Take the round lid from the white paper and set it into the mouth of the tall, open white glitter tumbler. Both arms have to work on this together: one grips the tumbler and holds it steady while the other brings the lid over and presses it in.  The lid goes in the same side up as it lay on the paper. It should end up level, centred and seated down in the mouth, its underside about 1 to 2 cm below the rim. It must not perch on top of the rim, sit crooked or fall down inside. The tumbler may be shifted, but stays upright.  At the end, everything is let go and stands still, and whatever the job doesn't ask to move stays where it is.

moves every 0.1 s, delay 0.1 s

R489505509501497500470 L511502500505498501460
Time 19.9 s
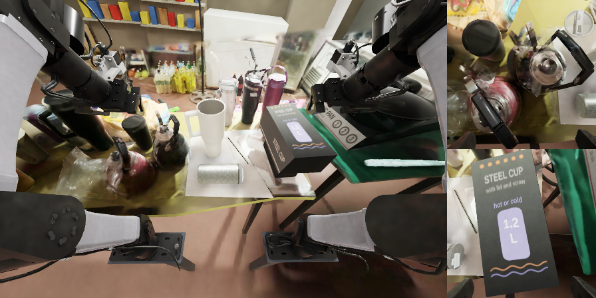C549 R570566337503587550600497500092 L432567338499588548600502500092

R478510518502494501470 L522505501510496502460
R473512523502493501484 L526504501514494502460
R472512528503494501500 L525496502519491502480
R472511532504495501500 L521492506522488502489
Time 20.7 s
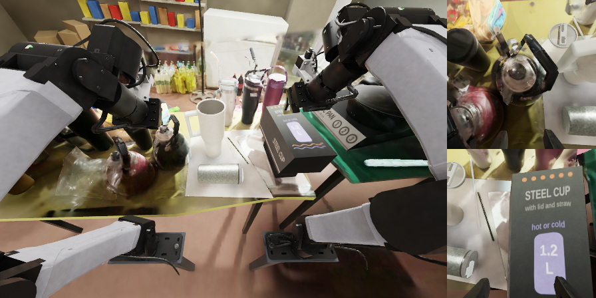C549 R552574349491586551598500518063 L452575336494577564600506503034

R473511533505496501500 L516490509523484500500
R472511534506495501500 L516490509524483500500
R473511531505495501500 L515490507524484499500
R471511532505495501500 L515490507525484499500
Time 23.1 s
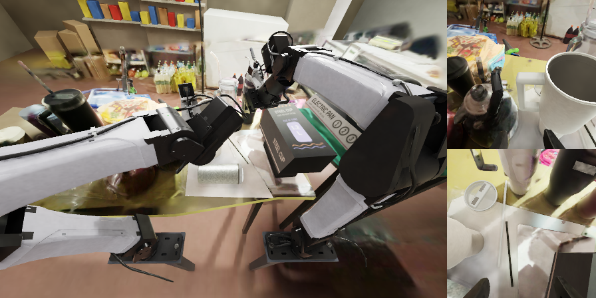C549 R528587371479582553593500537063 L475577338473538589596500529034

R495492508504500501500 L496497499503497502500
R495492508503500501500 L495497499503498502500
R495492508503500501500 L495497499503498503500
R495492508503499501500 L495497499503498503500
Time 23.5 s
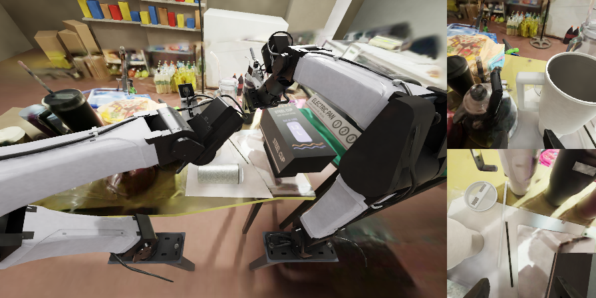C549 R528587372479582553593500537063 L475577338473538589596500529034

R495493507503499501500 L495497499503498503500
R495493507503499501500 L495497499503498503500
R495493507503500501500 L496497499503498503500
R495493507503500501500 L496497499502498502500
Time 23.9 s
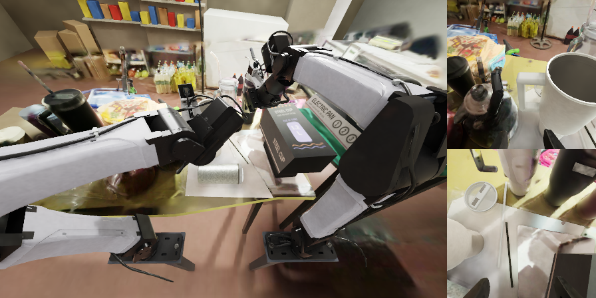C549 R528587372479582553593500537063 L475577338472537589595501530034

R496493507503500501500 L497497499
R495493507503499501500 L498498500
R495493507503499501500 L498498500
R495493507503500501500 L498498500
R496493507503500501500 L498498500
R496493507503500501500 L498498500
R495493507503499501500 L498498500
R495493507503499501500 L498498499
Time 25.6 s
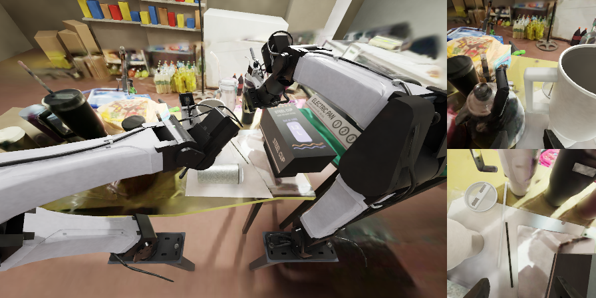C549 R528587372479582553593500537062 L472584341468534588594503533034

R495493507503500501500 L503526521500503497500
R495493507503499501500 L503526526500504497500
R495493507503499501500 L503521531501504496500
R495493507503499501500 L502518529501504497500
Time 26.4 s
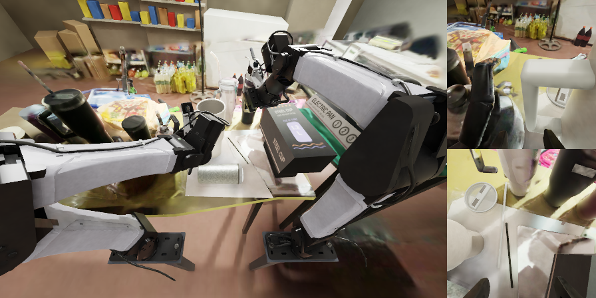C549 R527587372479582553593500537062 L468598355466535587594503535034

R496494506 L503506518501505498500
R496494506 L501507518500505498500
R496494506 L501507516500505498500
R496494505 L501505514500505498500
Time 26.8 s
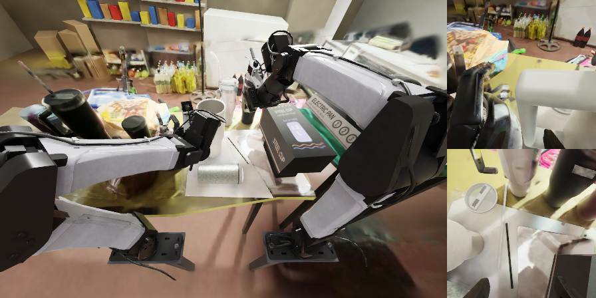C549 R527587372479582554593500537062 L467599359467534588594503534034

R497495505 L502505513500505498500
R498496504 L502505513500504498500
R498496504 L502506513500504498500
R498496504 L502505512500504498500
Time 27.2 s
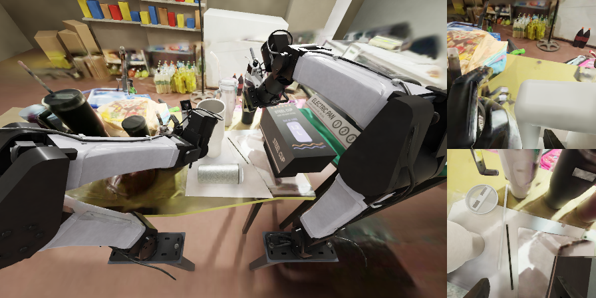C549 R527586372478581554593500537062 L466600361467535588594503534034

R498496504 L503502509500504498500
R498496504 L504501507500504498500
R498496504 L504501506500504498500
R498496504 L504500506500503498500
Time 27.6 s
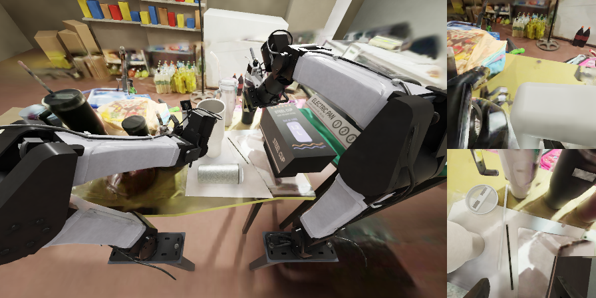C549 R527586373478581554593500537062 L466601362468535588594503533034

R498496504 L503500506500503498500
R498497503 L503500506501503498500
R498498502 L503500506501503498500
L503500506500503498500
L503501506500503499500
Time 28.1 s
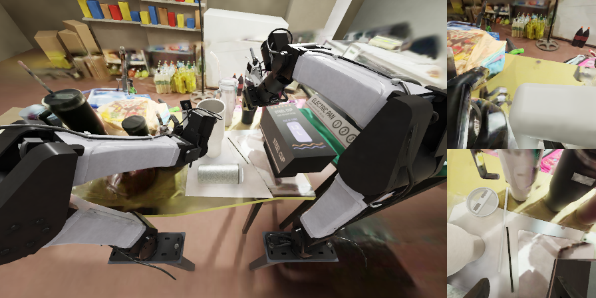C549 R526585373478580555593500537062 L466600362468535588594502533034

L503501505500503499500
L503501505500503499500
L503501505500503498500
L503501505500503498500
L503501505500503498500
L503501505500503498500
L503500505500503498500
L503500505500503499500
L502500504
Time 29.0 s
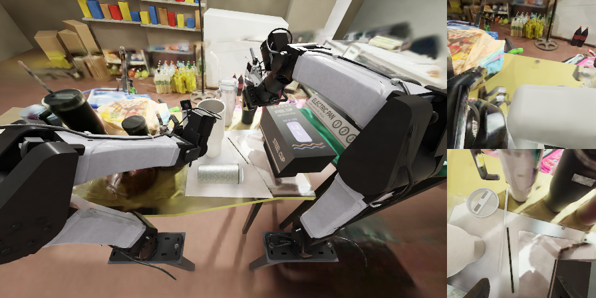C549 R526585373478580555593500537062 L466601363469535588595502532034

L502500503
L502500503
L502500502
L502500502
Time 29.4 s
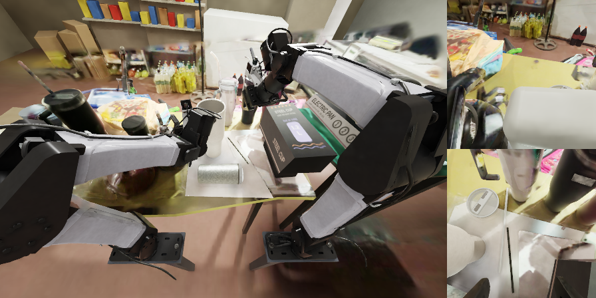C549 R526585373478580555593500537062 L466601363470535589595502531034

L501500502
L501500502
L502500502
L501499502501501499467
L501500502501501499467
L501500502501501499486
L500500502500501500485
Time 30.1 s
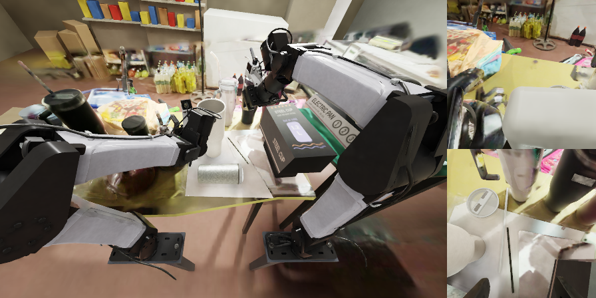C549 R526585373478580555593500537062 L467601363470535589595501531016

L500500502500501500485
L503485504503500497490
L507471507506500495490
L509459509509499494490
L508460508509499494490
L506463507509498494490
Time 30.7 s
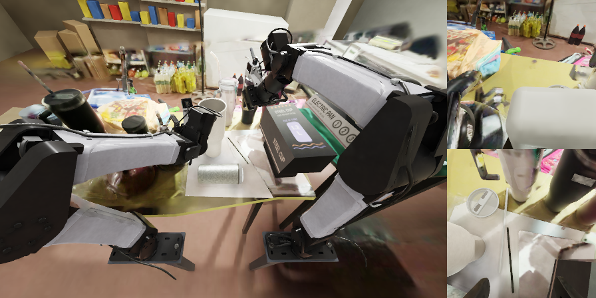C549 R526585373478580555593500537062 L467600364471537588595503530016

L506450505509499494490
L507435504508500495490
L508426502508501495490
L508416499511502493490
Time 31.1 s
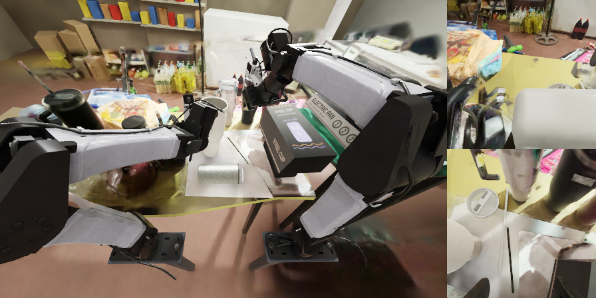C549 R526585373478580555593500537062 L468596364470541586595510529015

L507423500514501490490
L508417499516502488490
L508428501516501487490
L508426501516501487490
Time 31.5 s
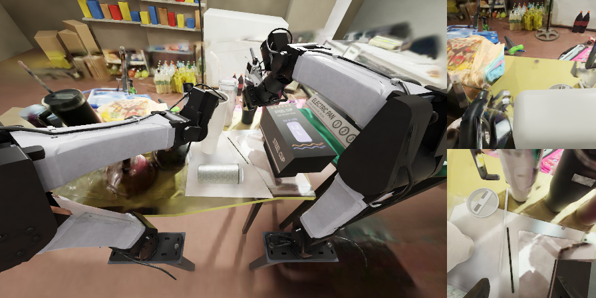C549 R526585373478580555593500537062 L468588363470543585596513527015

L504420494517502487490
L504424495518502487490
L504429496519501486490
L502424493519502486490
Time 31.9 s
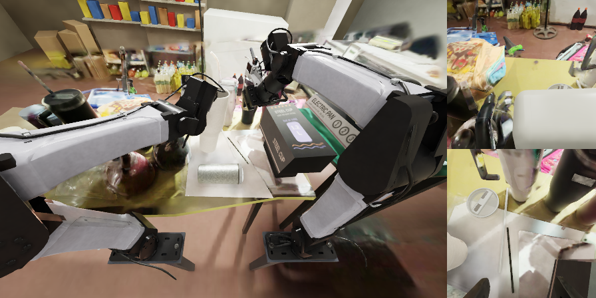C549 R526585373478580555593500537062 L467582361472543586596513525015

L501424492518503486490
L502426493518502486490
L495428484519503485490
L488433476519505485490
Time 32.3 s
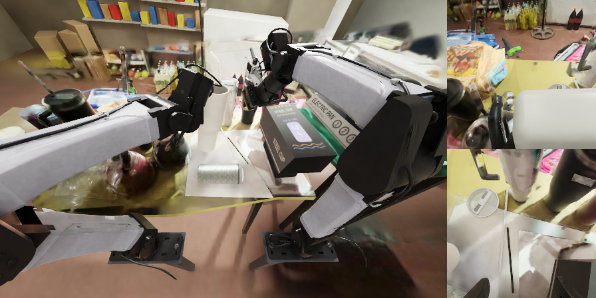C549 R526585373478580555593500537062 L467577358475544586597513522015

L486438472518506486490
R491510504 L482447468517506487490
R481521508 L480460468514506489490
R476528510 L480469470512505490490
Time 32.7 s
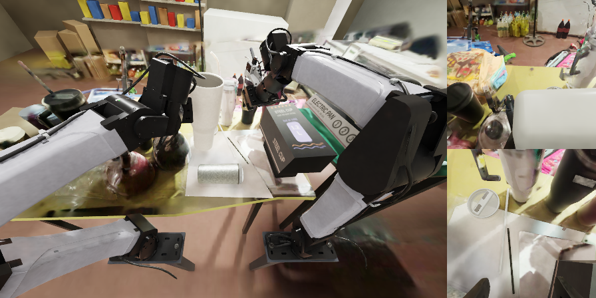C549 R523586374477580556592501538062 L461569348483540590599507515015

R476536511 L480471469512506491490
R479541511498503498500 L481468468513507490490
R482538511499504498500 L483466470514507489490
R480538511499504498500 L491464481514505489490
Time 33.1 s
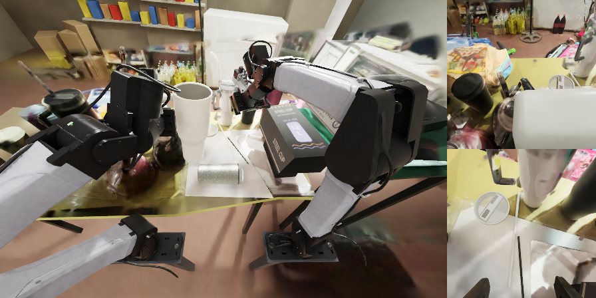C549 R514595378476580555592501540062 L453570337488542590599509509015

R479537511500504499500 L500465493514504489490
R480535511500504499500 L506468501513503490490
R479537510499504499500 L505467503514502489490
R478538510499504498500 L504465504515500489490
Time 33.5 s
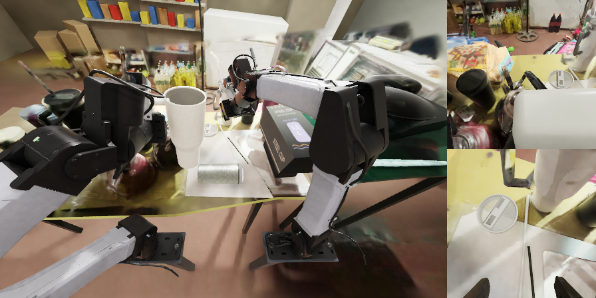C549 R505604382476580555592501539062 L452571334490543590599509506015

R479535509500504498500 L504464504515500489490
R477532509500503499500 L503463504516500489490
R477527511501504499500 L503463504516500488490
R478522512502504500500 L504463504516500488490
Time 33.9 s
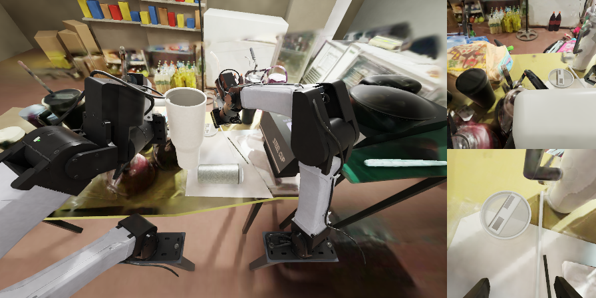C549 R496616383477582553592501539062 L452571334491544589599509506015

R485513511503504500500 L504463505516500488490
R488510509503503500500 L503462504516500488490
R490507509502503499500 L503462504516500488490
R490509509502503499500 L503462504516500488490
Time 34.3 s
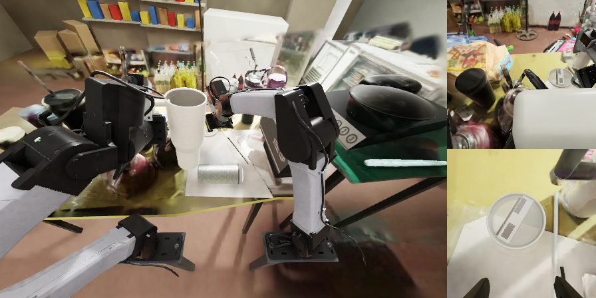C549 R490620385477581554593501538062 L452571334491544589599509506015

R491511506501503499500 L504462504516499488490
R495512504500503498500 L504462504516499488490
R496509504501503498500 L503462504516499488490
R497507505 L503462505516499488490
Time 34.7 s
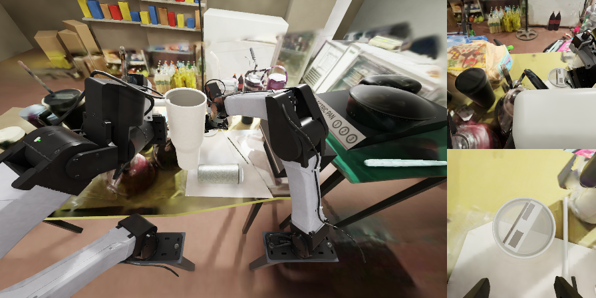C549 R486623386477581554593501538062 L452571334491544589599509506015

R497507504 L503462504516499488490
R497508505 L503461504516499488490
R498508504 L504461504516499488490
R501507503 L504461504516499488490
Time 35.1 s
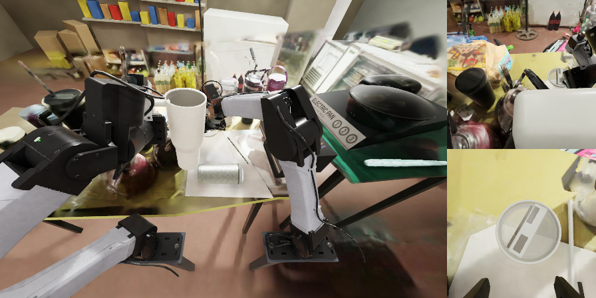C549 R484624387477580555593501537062 L452571334491544589599509506015

R503505502 L504461505517499488490
R504503503 L503461505517499488490
R504503503 L503461505517499488490
R504503502 L504461505517499488490
R504504502 L504461505517499488490
R504504502 L504461505517499488490
R504504502 L503461505517499488490
R504504502 L503461505517499488490
R504504502 L503461505516499488490
R504504502 L504461505517499488490
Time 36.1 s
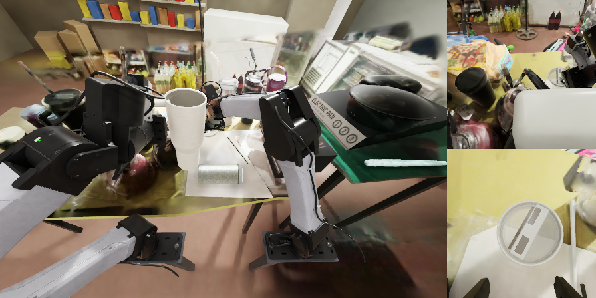C549 R484625387478580555593500537062 L452571334491544589599509506015

R503504502 L504461505517499488490
R502503501 L504461505517499488490
R502501501 L503461505516499488490
L503461505516499488490
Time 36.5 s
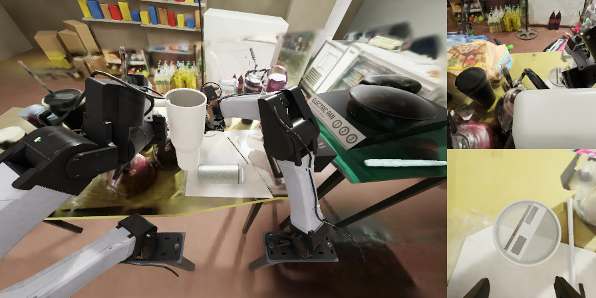C549 R484626387479581556593499536062 L451571333491544589599509506015

L503462505516499489490
L504462505516500489490
L504463506516499489490
L504463506516499489490
L504463506515499489490
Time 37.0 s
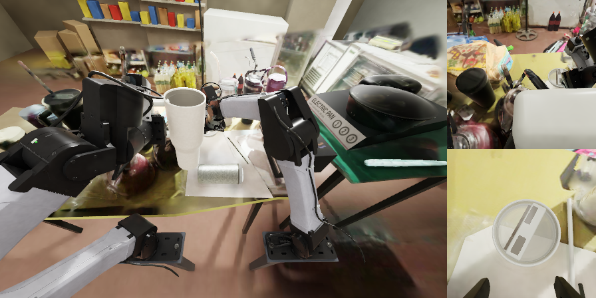C549 R484626387480581556593499536062 L451571333491544590599509506015

L503463506515499489490
R497505509 L503463506515499489490
R494509519 L504463506515499489490
R492515526 L504463506515500489490
R493520526 L504463506515500489490
R498516515497499499500 L504463506516500489490
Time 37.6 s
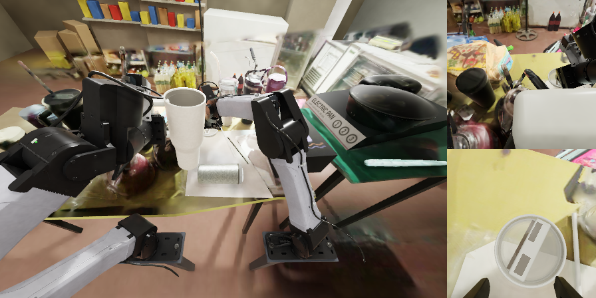C549 R479628395478579558593500535062 L451571333491544590599509506015

R502517512497499499500 L504463506516500489490
R505517509496499498500 L504463506515500489490
R504518511496499498500 L505464506515500489490
R506518506496499498500 L505464507515500489490
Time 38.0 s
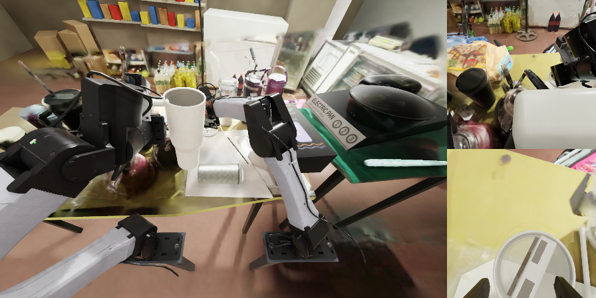C549 R477631400478578559594500535062 L451571333491543590599508506015

R508519500495498498500 L505464507515500489490
R509518498495498498500 L505464507515500489490
R508519498495498498500 L505464507515500489490
R508522499496498498500 L505464507515500489490
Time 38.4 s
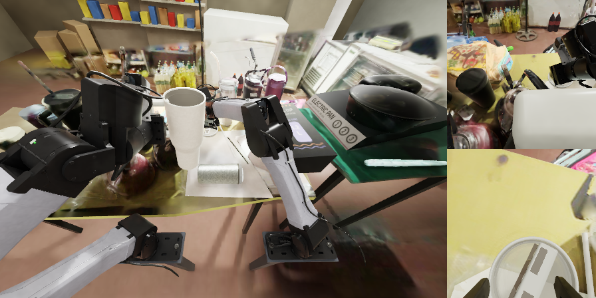C549 R478633401479578559594500534062 L451571333491543590599508506015

R507521499496498498500 L505465506515500490490
R506519500497498499500 L504468506513500491490
R506517501497498499500 L503472505511500493490
R506515501497497499500 L503476505509500494490
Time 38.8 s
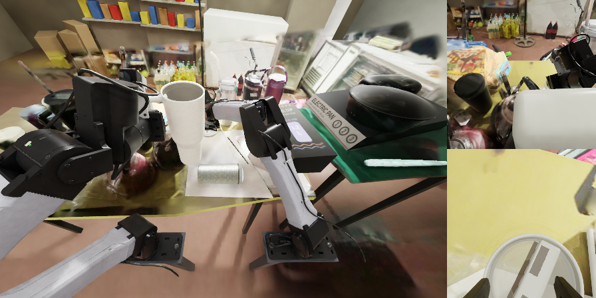C549 R478637401480579557594499534062 L452568334493539592600503506015

R506513500497497499500 L503477504509500495490
R506510500498497500500 L503478504509500495490
R504507500498497500500 L503478504509500495490
R504508499498497500500 L503478504509500495490
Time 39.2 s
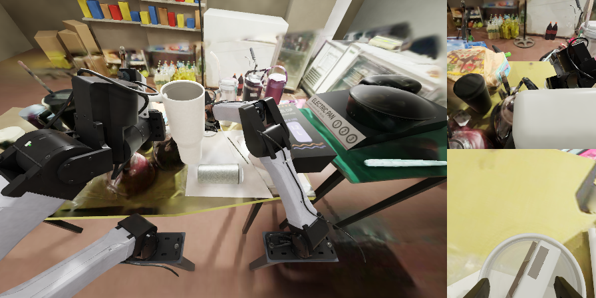C549 R478638402480579557594499534062 L452567334493539592600503506015

R505508498498497500500 L502478504508500495490
R505508498498497500500 L502478504508500495490
R505509498497497499500 L502480504508500495490
R505509497497497499500 L502481504507500496490
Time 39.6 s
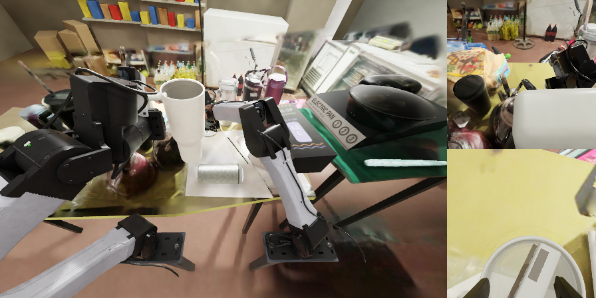C549 R478637402480579558594499534062 L452566334493537592600502507015

R506510497497497499500 L502482503507500496490
R506510497497497499500 L502483503506500496490
R506509497497497499500 L502483503506500496490
R506510497497497499500 L502483503506500496490
R506510497497497499500 L502483503506500496490
R506509497497497499500 L502483503506500496490
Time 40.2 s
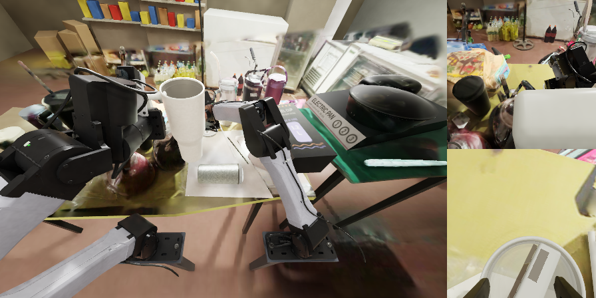C549 R478637402480579558594499534062 L452566334493537593600502507015

R506509497497498499500 L502484503506500497490
R506510497497498499500 L502487503505500497490
R506510497497498499500 L501488502504500498490
R506510497497498499500 L501489502504500498490
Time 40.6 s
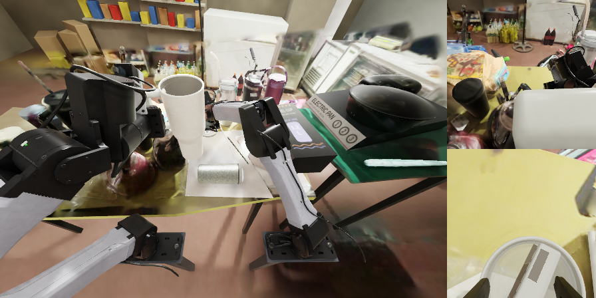C549 R478637402480579558594499534062 L452565334493535593600500507015

R506510497497498499500 L501489502504500498490
R506510497497498499500 L501489502504500498490
R505509497497498499500 L501489502504500498490
R504509496497498499500 L501489502504500498490
R502508496497498500500 L501490502504500498490
R500508495497498500500 L501492502503500498490
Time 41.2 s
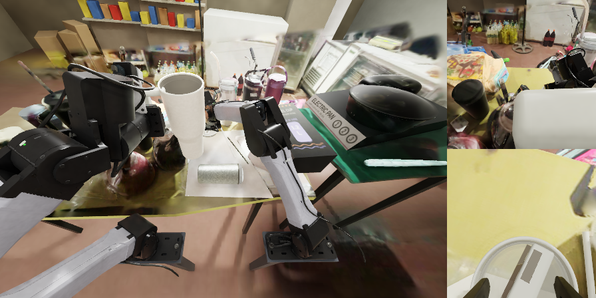C549 R480638403480579558594498534062 L452563335494533594600499507015

R500508495497498500500 L501496501
R501508495497498499500
R501508495497498499500
R501508495497499499500
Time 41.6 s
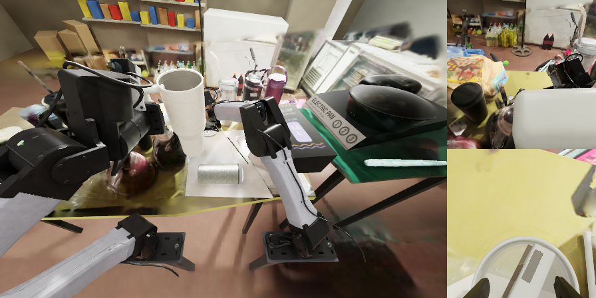C549 R480638403480579558594499535062 L453562335494532594600498507015

R501512494497499500500
R502517493
R501516493
R500511495
R501509495
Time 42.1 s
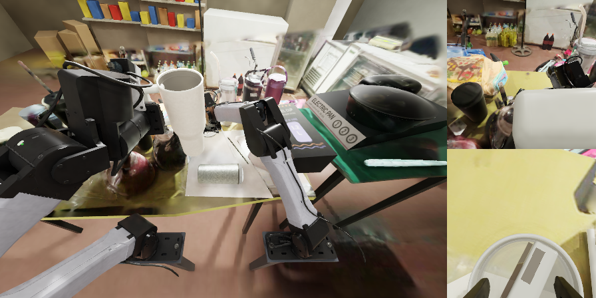C549 R480640402480579558594499535062 L453562335494532594600498507015

R501509495
R501510495497499499460
R501510495497499499460
R501509495497499499460
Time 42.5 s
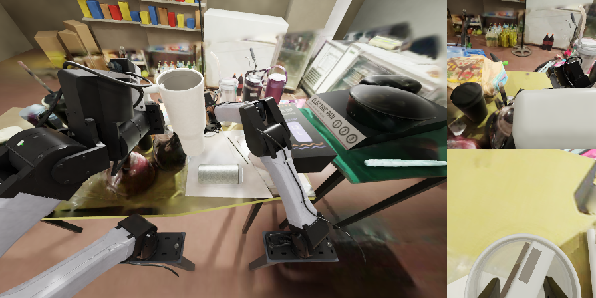C549 R480639402479579558594499535025 L453562335494532595600498507015

R501510494497499499476
R501510494497499499477
R501510494497499499477
R501510494497499499490
R503496489497499499490
R505482483497499499490
R506471478497499499490
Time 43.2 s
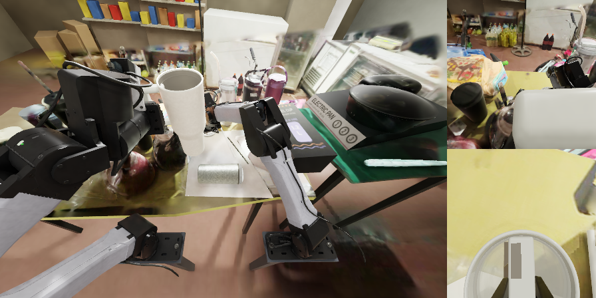C549 R480639402479579558594499535024 L453562335494532595600498507015

R511466468497499499490
R513459461
R513455460
R513449464503499503490
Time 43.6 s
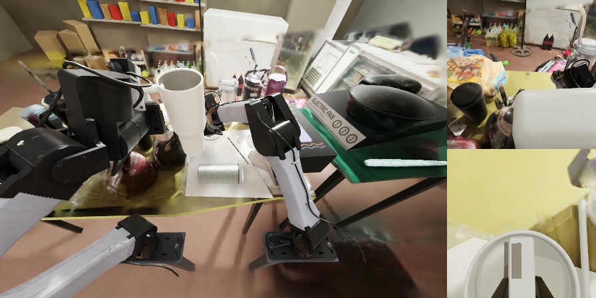C549 R486638391482583552593497535025 L453562335494532595600498507015

R512446468504498504490
R511445470505498504490
R513443475506497505490
R517444475505496504490
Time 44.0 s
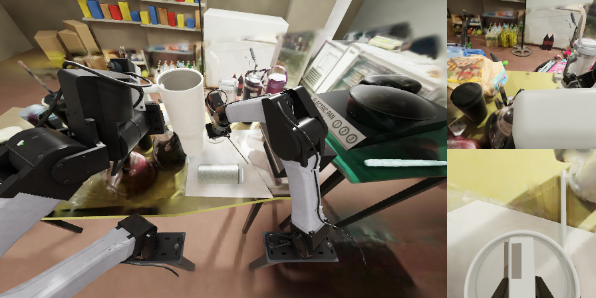C549 R492629381482583552593498536025 L453562335494532595600498507015

R518447476505495504490
R522449476504495503490
R526451475503495503490
R526453474502494502490
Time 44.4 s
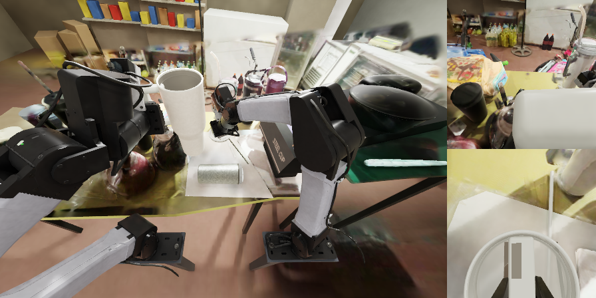C549 R499619374478582553592499539025 L453562335494532595600498507015

R525454472502494502490
R525454471502493502490
R525457470502493502490
R525457469501493501490
